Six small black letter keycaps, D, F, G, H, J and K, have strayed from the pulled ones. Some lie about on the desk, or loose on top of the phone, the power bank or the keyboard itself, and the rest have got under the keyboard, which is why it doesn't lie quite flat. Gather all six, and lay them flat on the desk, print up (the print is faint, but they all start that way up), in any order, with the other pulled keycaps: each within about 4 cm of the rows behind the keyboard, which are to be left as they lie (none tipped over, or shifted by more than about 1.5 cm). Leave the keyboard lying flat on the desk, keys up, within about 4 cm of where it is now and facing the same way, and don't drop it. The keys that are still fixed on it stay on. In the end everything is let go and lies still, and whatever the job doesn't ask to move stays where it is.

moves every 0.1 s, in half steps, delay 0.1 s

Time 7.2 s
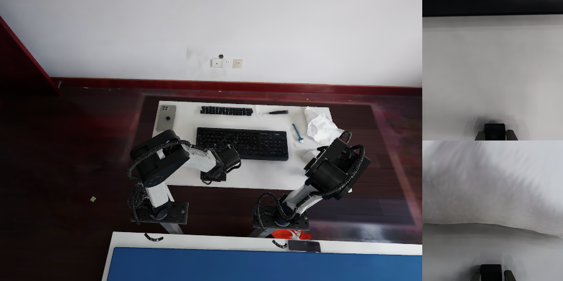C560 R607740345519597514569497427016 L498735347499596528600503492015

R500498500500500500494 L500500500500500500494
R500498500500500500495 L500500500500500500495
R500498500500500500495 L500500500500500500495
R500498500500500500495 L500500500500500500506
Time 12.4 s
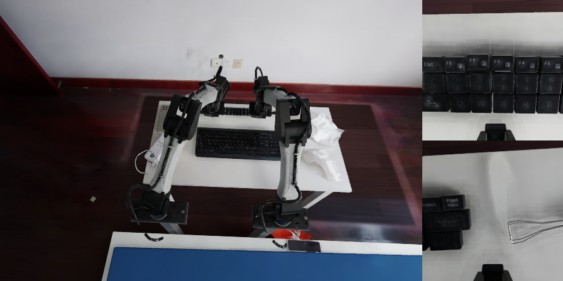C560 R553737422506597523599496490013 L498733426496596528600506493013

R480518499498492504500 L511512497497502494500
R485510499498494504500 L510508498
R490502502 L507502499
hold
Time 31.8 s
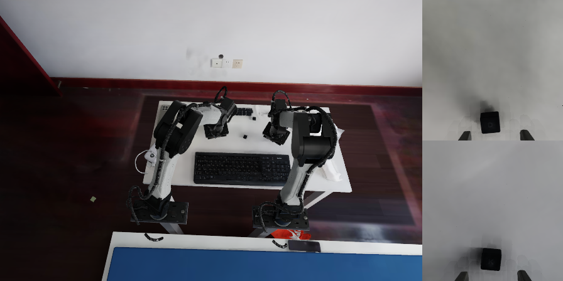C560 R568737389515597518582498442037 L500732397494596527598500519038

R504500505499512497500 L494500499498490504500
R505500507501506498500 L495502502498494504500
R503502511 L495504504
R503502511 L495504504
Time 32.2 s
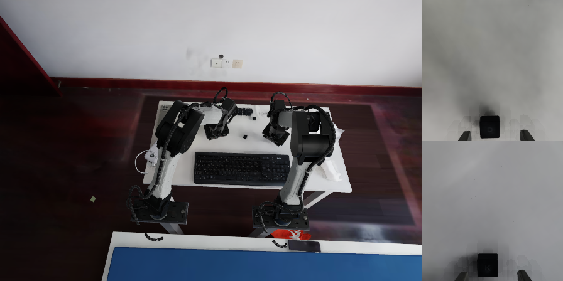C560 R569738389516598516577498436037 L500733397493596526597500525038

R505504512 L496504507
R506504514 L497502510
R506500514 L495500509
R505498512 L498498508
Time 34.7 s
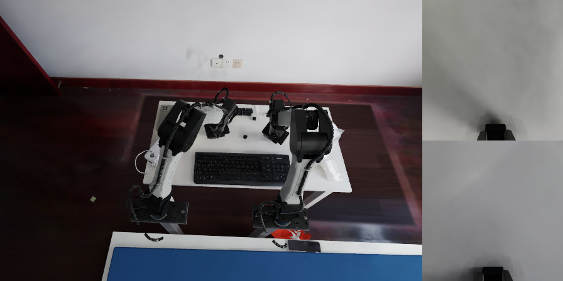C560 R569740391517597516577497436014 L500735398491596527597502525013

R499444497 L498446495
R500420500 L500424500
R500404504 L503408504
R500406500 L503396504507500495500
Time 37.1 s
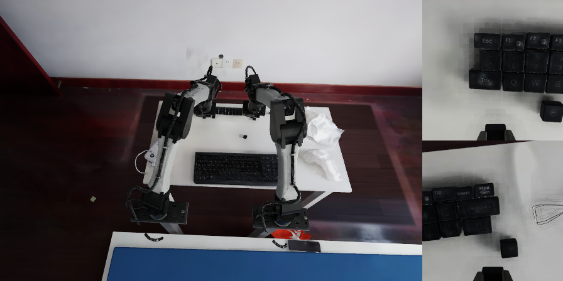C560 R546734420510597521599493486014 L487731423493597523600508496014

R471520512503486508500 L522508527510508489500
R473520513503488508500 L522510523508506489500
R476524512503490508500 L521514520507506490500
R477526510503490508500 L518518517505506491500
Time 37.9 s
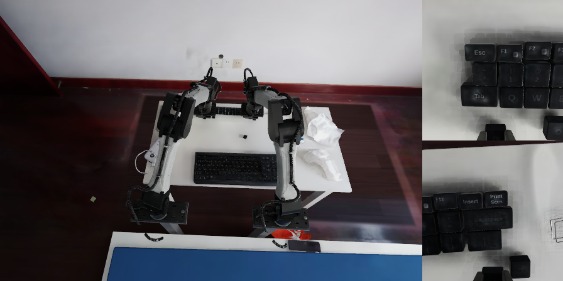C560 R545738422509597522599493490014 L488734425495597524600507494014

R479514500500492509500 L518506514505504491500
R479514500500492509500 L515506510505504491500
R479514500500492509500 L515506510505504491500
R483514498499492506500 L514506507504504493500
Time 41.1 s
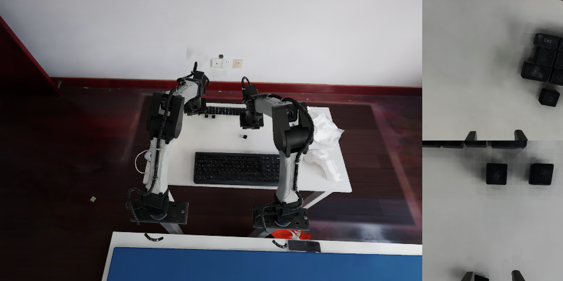C560 R540734403504598517600496498029 L476726422495597522599502514029

R488462485512498502500 L440444498512466504500
R489462483512500504500 L426440504513460505500
R488462485514500503500 L417442504513456505500
R490464488512500502500 L433442503513464505500
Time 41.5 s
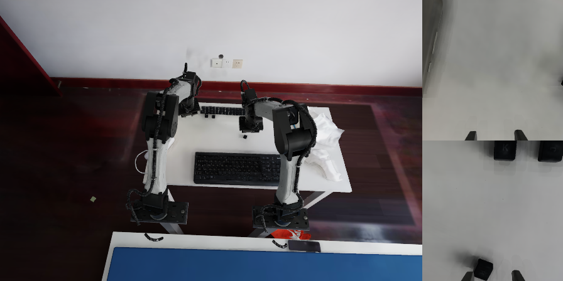C560 R539734398504598517600496500029 L467726421492598519596502529029

R488466489512500502500 L424446503513460505500
R488470493512500502500 L426446504512460507500
R492472494512500502500 L433446503512464507500
R493472496512500502500 L436452505512464507500
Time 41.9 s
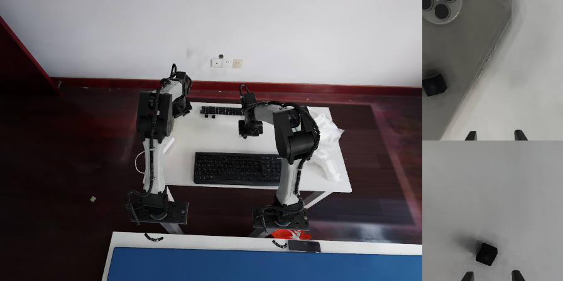C560 R538734393503598517600496501029 L456726420488598517589503546029

R494472503512500502500 L446458503512468507500
R494472508512500502500 L452462502512470507500
R493472510512500502500 L456464502511472508500
R494470508512500502500 L462462507512476507500
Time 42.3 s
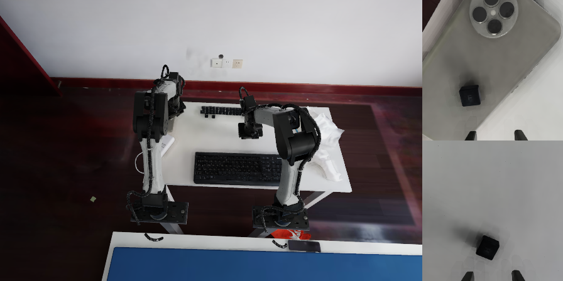C560 R538735391503598518600496502029 L449727419485598515582504557029

R494470511512500504500 L472464510514482507500
R493470512512500504500 L478470511512488507500
R493472514512500502500 L481476510511492508500
R496474512511500501500 L483478511511492508500
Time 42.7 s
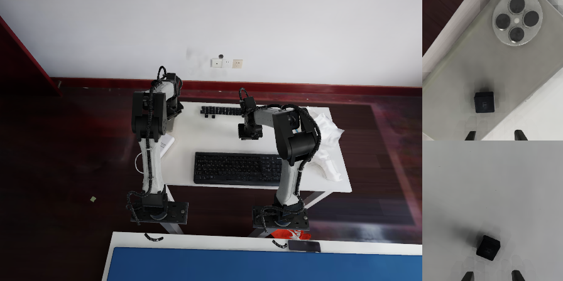C560 R538736391503598519600497502029 L447728419484598515579503562029

R494476511510500503500 L481482510511492508500
R494474511510500503500 L482480509510492507500
R494474511510500503500 L482476509510494507500
R494474511508500502500 L484474509510494507500
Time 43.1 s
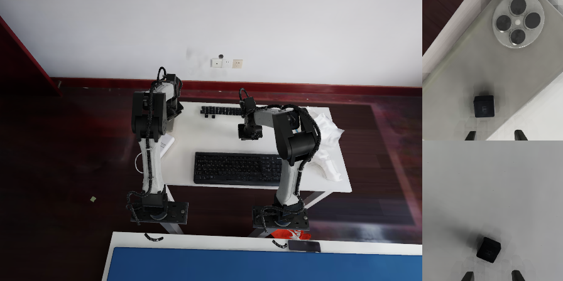C560 R538737391503598519600497502029 L446729419484598515578503562029

R496472512508500502500 L485474508508494506500
R496472512508500502500 L485474508508494506500
R496472512509500500500 L485474508508494506500
R496472512508500502500 L487474507508494506500
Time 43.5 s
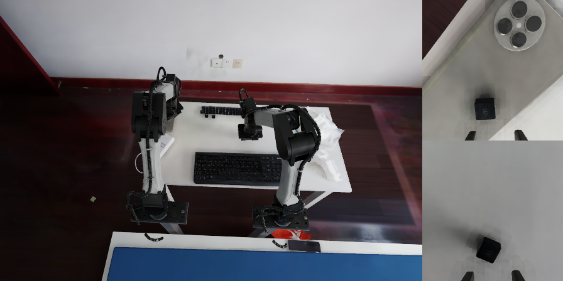C560 R538736391503598519600497502029 L446729419484597516578503562029

R495476509506500501500 L490474506508496506500
R497486505 L494476506507498504500
R498496504 L499478506506498501500
L501484507
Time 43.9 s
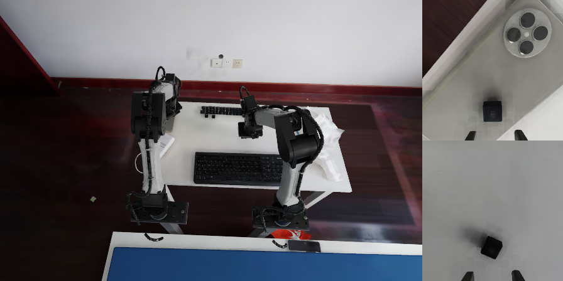C560 R537733392502597522600498502029 L444728420481597517577504564029

L503492504
hold
hold
hold
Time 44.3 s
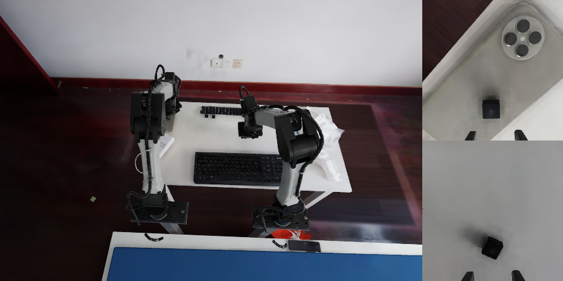C560 R537733393502597523600498502029 L444726420480596519576503565029

hold
R502504496
R502504496
R501506498500514500509 L499502502
R500508500500528500509
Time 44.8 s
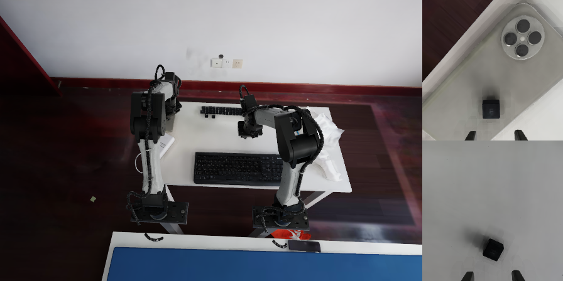C560 R537733393501597523600498502031 L444726420480596519576503565029

R501510503498538499505 L496504503
R504510505499542497500 L494506503
R507516504497546496500 L494508503
R511524497495548497500 L493508505500498500500
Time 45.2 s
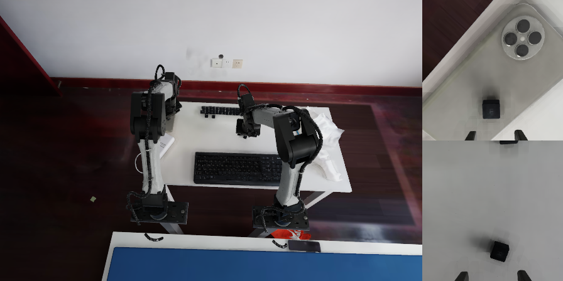C560 R535731395504597525599500484037 L444726420480596519576503565029

R512528495493548496500 L493510505
R514526496493548496500 L493512505
R513528498494536494500 L490518506
R514532496494524494500 L490524506
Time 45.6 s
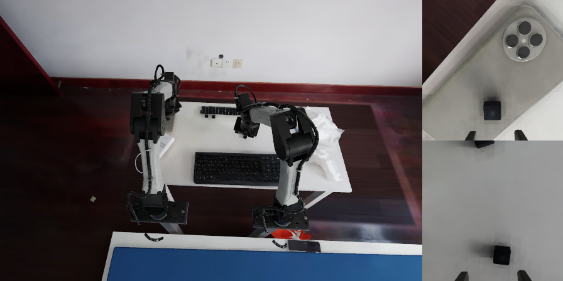C560 R535732396507597523594501465037 L444726420480596519576503565029

R514532491495512493500 L493524505
R515534492495508493500 L494530503
R514534496497504494500 L495536502
R514534496495502493500 L494538499
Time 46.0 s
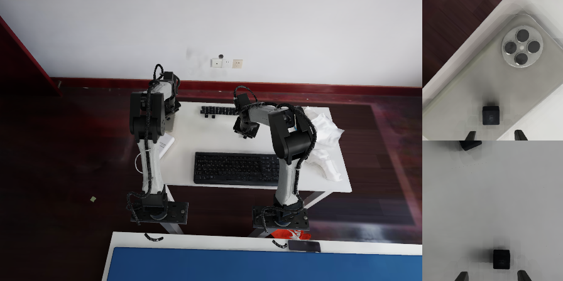C560 R535734396509597522591501459037 L443726422480596521576501565029

R514536496495502493500 L494544499
R513536498497502494500 L493548496493500501500
R513530500 L494548494491500500500
R512526502 L493550492491500500500
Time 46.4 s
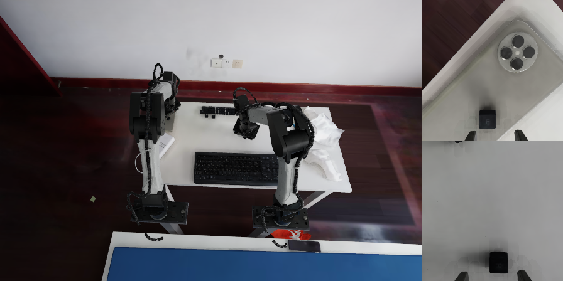C560 R535736395510598520591499459037 L443726423480595522575500566029

R512524502 L494550490491500500500
R512524502 L494550490491500500500
R512524499 L495550488489500499500
R512522499 L496550486488500501500
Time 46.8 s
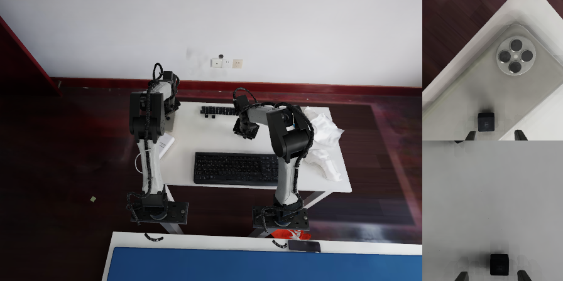C560 R535737395510598520591499459037 L443726423480595523575499566029

R510520498 L497546485488500501500
R508512497 L499530488491500500500
R506508497 L500512496
R506506494
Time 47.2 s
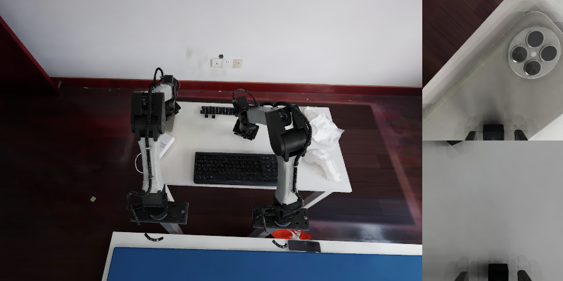C560 R536739396512597520591498458037 L442732422480596518575503566029

R504506493
R502504492
R502502496
hold
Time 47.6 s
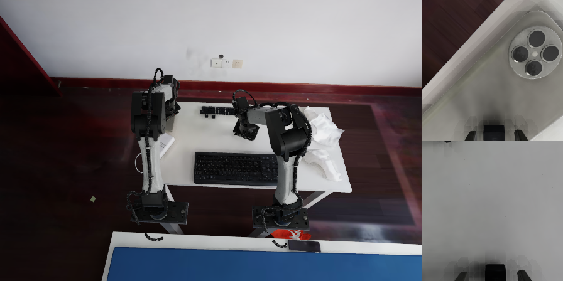C560 R536739395512597520591497458037 L442732422480596518575503566029

hold
hold
R501500498500500500495 L502496501501502498495
R501500498500500500495 L501496503503502499495
R500500500500500500492 L501496503503502499492
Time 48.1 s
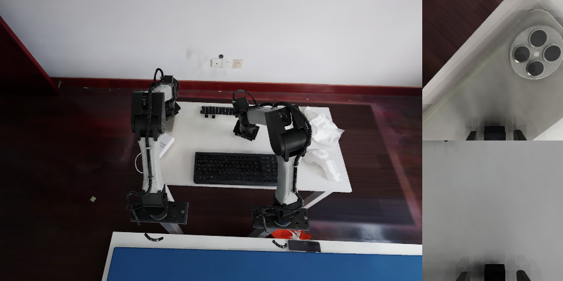C560 R536739395512597520591497458035 L442732422480596518575503566026

R499498502500500500492 L502496501500502500492
R499498502500500500492 L502496501500500500492
R499498502500500500492 L502496501501500498492
R499498502500500500492 L502496501501500498493
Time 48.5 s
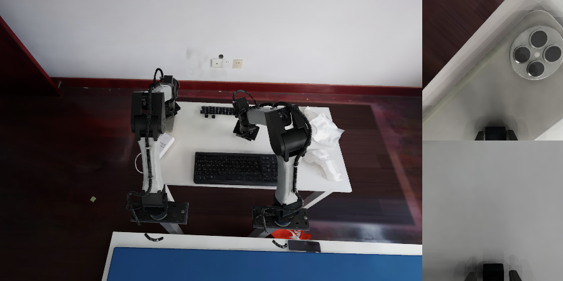C560 R537740395512597519591497458023 L442732422480596518575503566015

R499498502500500500492 L504496502501500498494
R499498502500500500492 L502496501501500498495
R499498502500500500493 L502496501500500500495
R499498502502500501494 L502496501500500500506
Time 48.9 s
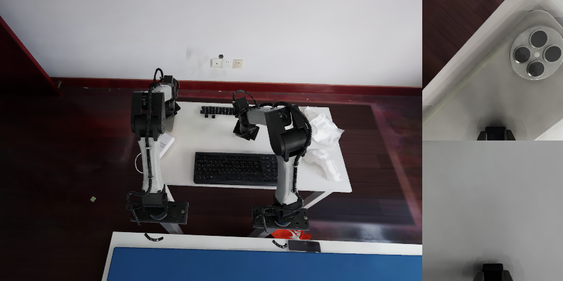C560 R537740395512597519591497458013 L442732422480596518575503566013

R498498504502500501495 L502496501
R499498502502500501495 L501496503
R499484502500500500506 L502484501
R499470502 L502470501
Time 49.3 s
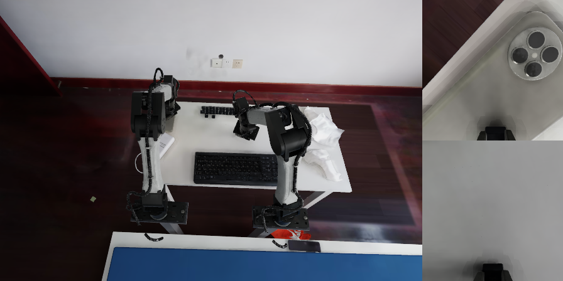C560 R537740395512597519591497458013 L442732422480596519575503566013

R499450502 L501452498
R499430502 L501436494
R498426517502492501500 L522428493500516500500
R494426533504486502500 L543424496500530500500
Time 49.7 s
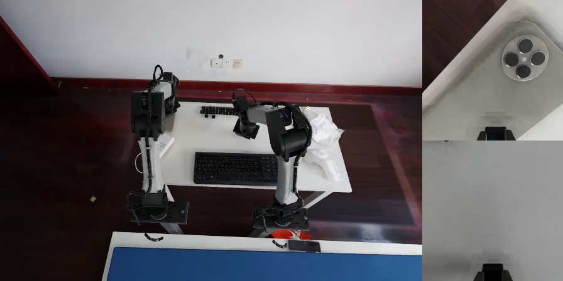C560 R536737395513598518591496458013 L442729423480596519575503566013

R492440550505480503500 L571432499502542501500
R493458555502476501500 L592444506502548501500
R498478538497480501500 L580460502502540501500
R495498536493480501500 L579468501500540500500
